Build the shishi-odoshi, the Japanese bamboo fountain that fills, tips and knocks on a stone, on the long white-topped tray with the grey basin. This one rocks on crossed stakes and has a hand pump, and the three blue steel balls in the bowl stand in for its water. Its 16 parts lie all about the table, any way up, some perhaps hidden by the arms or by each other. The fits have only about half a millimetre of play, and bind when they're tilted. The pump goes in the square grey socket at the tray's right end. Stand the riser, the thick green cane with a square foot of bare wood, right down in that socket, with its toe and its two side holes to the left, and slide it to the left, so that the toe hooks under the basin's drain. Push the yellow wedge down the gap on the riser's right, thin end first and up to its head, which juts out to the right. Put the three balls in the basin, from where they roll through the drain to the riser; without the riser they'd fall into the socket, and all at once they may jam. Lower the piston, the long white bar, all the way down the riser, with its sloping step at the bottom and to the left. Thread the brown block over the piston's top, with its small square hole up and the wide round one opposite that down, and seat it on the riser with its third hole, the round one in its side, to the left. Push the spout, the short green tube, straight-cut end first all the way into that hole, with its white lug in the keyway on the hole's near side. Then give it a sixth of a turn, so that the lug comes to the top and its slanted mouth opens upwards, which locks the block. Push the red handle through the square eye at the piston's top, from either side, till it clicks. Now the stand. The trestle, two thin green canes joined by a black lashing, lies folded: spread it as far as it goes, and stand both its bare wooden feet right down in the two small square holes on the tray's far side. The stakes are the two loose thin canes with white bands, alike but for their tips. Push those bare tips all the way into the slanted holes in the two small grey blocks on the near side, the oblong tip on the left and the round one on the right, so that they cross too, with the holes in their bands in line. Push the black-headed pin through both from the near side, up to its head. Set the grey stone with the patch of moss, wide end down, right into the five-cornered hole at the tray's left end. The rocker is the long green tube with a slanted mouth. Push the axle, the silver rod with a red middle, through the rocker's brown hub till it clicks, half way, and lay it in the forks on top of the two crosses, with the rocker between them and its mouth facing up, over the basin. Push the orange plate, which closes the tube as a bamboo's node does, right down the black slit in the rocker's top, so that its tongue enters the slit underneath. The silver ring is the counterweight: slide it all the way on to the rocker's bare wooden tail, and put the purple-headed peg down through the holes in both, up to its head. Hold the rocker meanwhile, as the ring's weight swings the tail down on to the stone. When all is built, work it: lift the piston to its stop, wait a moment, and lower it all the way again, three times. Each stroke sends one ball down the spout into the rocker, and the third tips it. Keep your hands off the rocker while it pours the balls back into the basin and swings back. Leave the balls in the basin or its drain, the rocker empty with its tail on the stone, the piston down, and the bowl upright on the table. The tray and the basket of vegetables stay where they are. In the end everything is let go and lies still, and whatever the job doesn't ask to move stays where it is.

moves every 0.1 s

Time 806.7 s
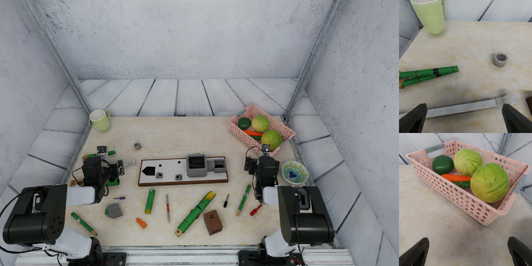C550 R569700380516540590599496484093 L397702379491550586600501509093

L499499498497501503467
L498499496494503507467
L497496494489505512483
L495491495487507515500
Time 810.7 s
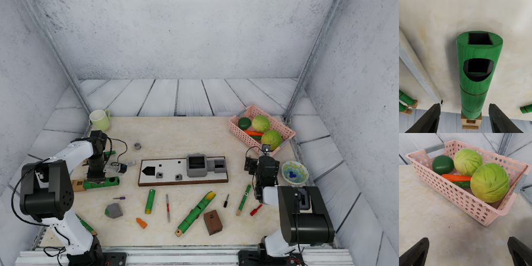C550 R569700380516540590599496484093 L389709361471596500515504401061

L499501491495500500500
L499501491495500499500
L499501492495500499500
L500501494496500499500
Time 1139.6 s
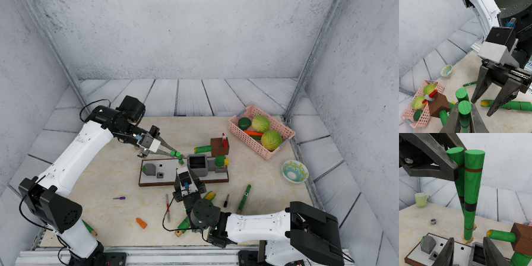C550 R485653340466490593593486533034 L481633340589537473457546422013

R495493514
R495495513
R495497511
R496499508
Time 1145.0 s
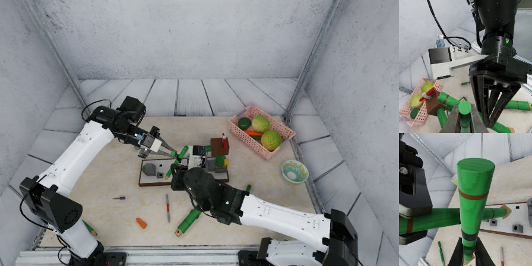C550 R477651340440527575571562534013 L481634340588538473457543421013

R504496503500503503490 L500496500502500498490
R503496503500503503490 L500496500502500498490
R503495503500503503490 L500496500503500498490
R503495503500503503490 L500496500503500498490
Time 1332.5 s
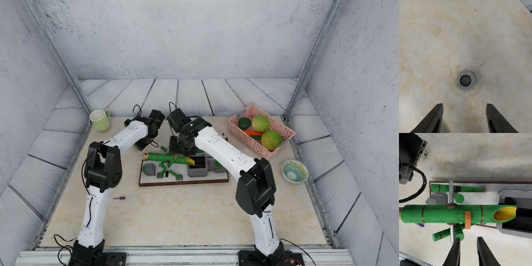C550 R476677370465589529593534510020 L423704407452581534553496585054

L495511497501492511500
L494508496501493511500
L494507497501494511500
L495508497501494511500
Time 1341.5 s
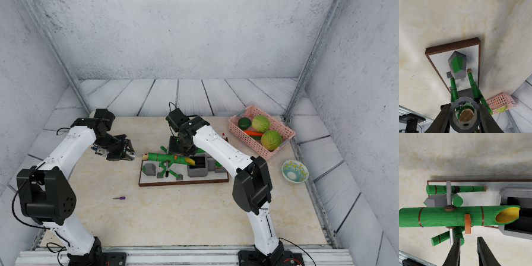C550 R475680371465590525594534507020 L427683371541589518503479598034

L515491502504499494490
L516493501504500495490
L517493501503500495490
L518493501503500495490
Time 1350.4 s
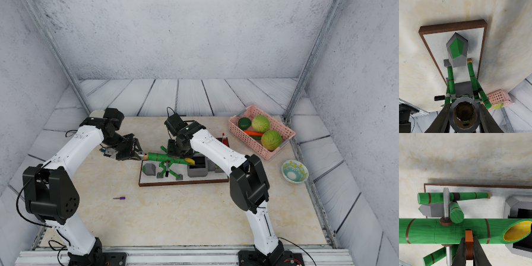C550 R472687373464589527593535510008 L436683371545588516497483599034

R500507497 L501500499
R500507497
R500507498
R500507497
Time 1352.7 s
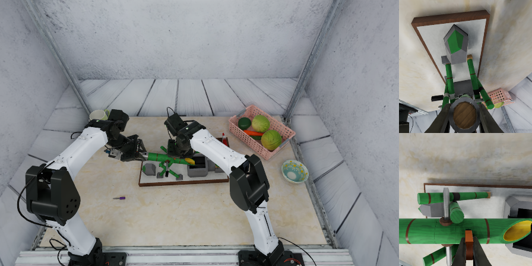C550 R472687373464590526593534510008 L441685372546587517496482598034

R500507498 L507500500500500498490
R500507498 L506500499
R500507498 L507500498
R500507498 L507500498
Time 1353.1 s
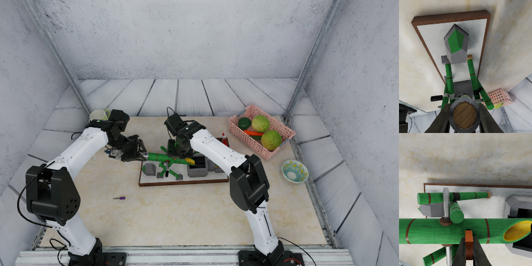C550 R472687373464590526593534510008 L441685371546587517495483598034

R500507498 L506500498
R500507498 L503500499
R500507498 L501500500500501500490
R500507498
R500507498
R500507498
R500507498
R500507498
R500507498
R500507498
R500507498
R500507498
R500507498
R500507498
R500507498
R500507498
R503497495499500500513
R505486492499500500513
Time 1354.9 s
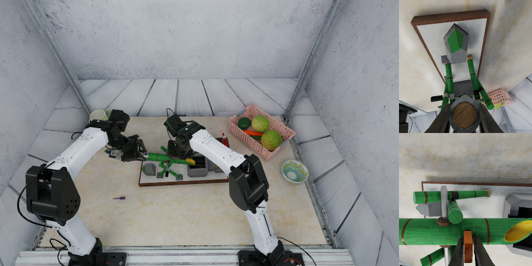C550 R473688372466591525594533509016 L441685371546587517496483598034

R508469491501500502508
R509453489503500504500
R508450493505500505500
R509441492506500506500
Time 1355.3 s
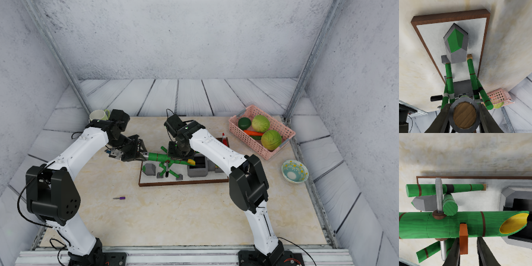C550 R474687369468592522595531509020 L441685371546587517496482598034

R510433491507500506500
R509437494508500507500
R507443499509501508500
R505453503509501508500 L499504500499499495490
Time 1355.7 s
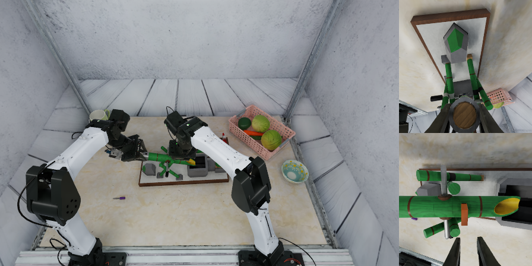C550 R476681366469593519595530509020 L441685371546587517496482598034

R503458506509501508500 L499507500499499490490
R502459508510501508500 L498512499499499484490
R501458509511501509500 L499516498499499480490
R500460508510501508500 L501515499501500477490
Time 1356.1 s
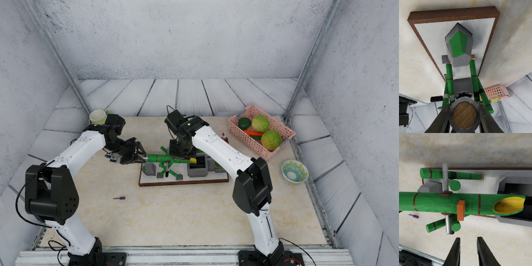C550 R477678365467592521595531510020 L440689371557580516492486599034

R499466507509501507500 L502513500502500477490
R500479507506501505500 L502513501503500477490
R501495505502501501500 L503513502503501477490
R502505503 L504514502503501476490
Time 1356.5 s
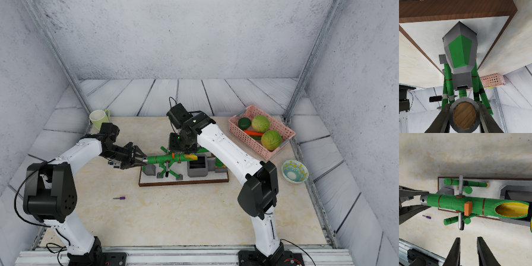C550 R476669367462588528592536512020 L440694371573566517489487598034

R501508502 L505512501503501478490
R500508501 L504509501503500482490
R500507501 L503506501503500485490
R500507500 L502505501502500486490
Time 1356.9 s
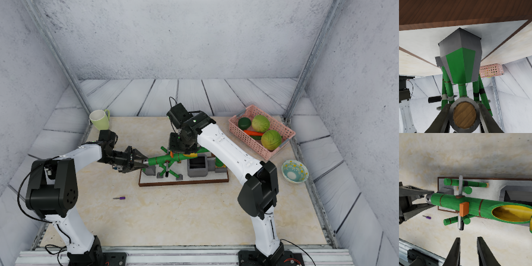C550 R476669367462588528592536512020 L441698372583553518487487598034

R500507500 L502506500501500486490
R500506500 L501505499501499489490
R500504500 L501504499501499490490
R501502500 L501503499500499490490
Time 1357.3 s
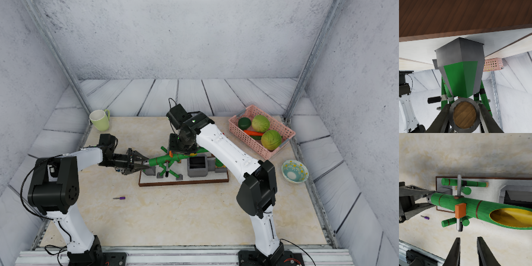C550 R476671367463589527593536512020 L443700372588543519486486598034

L501502499500499492490
L499502498499499494490
L498501498499499497490
L498501498499499497490
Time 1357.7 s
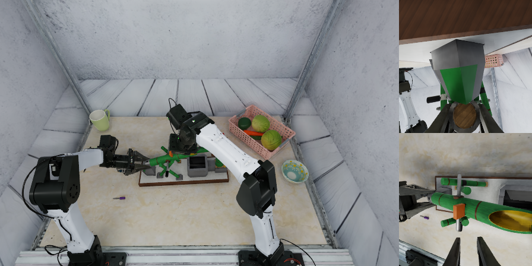C550 R476671367463589526593535511020 L443700372590539519486486598034

L498501497498499498490
L497501497498498498490
L498501497
L499501498
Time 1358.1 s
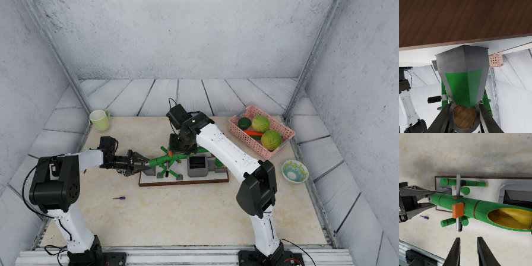C550 R476671367463589526593535511020 L443701371590538519485488598034

L499498500
L500497500
L500498500
hold
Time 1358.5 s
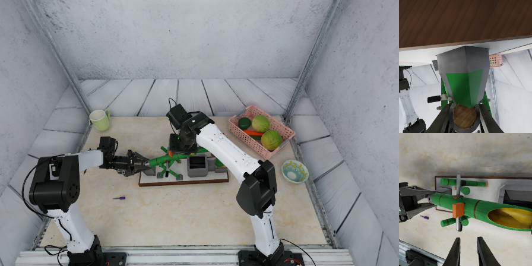C550 R476671367463589526593535511020 L443701371591538519484488598034

hold
hold
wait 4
L500498500501500500514
L500498500501500500510
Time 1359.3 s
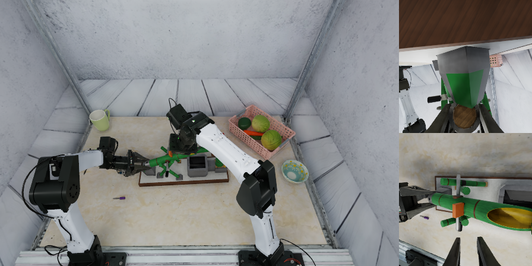C550 R476671367463589526593535511020 L443701371591538519484488598039

L500498500501500500509
hold
hold
hold
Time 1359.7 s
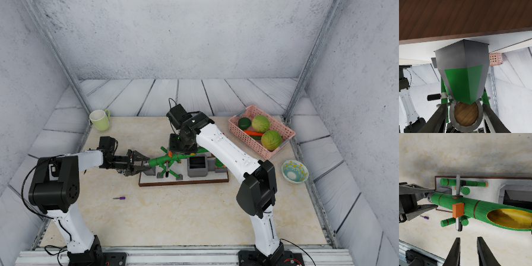C550 R476671367463589526593535511020 L443700371591537519484487598043

L499502500
L499502500
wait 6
R500499501501501501500 L490498498
R500498502 L482494497
R500498502 L475490495502501503500
R500498501 L473487494506503505500
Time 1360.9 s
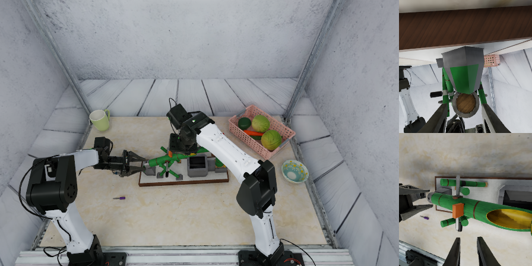C550 R477671367463589526593535511020 L437700371590539521483487598043

R500499501 L481489491511507509500
L487494488514510512500
L493498487517513515500
L494500489518514516500
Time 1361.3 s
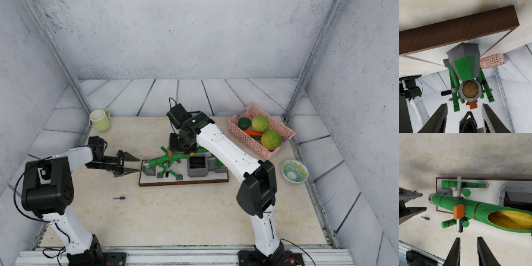C550 R476671368462589527593536512020 L433698368587546519493473596043

L494501491520515517500
L494501492520516517500
L494501492520518517500
L494501493519518517500
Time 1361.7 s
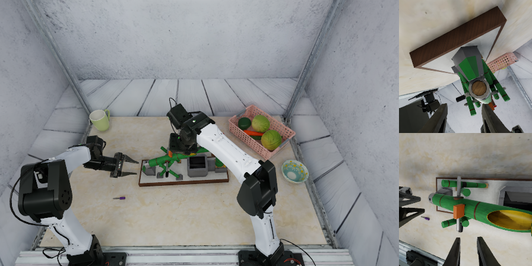C550 R476671367462588527593536512020 L430699365581556517511457590043

L495501493519519517500
L496501492519520517500
L496501492518521517500
L496501492518522517500
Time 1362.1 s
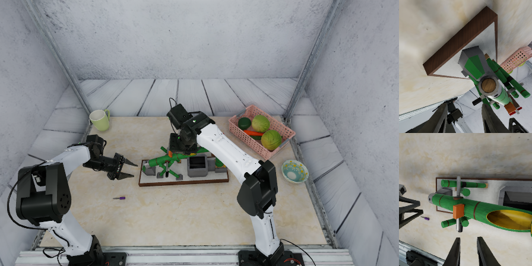C550 R477671367462589527593536512020 L429699363575564514530447579043

L495501493517523517500
L495500493517524516500
L495500493516524516500
L495500493516524515500
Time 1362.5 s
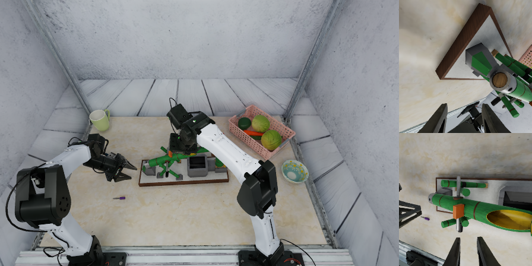C550 R477671367462589527593536511020 L427700361567573509553443563043

L495500493515525515500
L495500493514526515500
L495500494514526515500
L495500494514527515500
